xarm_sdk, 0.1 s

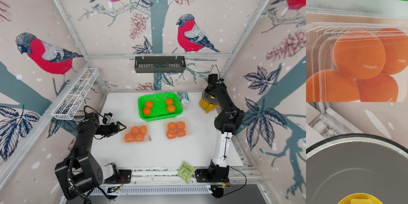R 566 -461 173, 43 -55 -71, -77 -64 2, 42. L 255 291 139, 32 -60 -73, 4 -76 65, 93. Camera -50 58 804, 64 0 -77, -1 -100 -1
right.set_servo_cartesian([566.4, -460.8, 172.9, 178.0, -44.8, -49.1])
right.set_gripper_position(379)
left.set_servo_cartesian([255.3, 290.7, 139.2, 138.5, -12.5, 13.9])
left.set_gripper_position(850)

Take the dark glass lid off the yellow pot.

right.set_servo_cartesian([567.9, -463.5, 167.0, 179.5, -44.2, -49.8])
right.set_gripper_position(389)
left.set_servo_cartesian([255.5, 290.7, 139.4, 138.6, -12.6, 13.9])
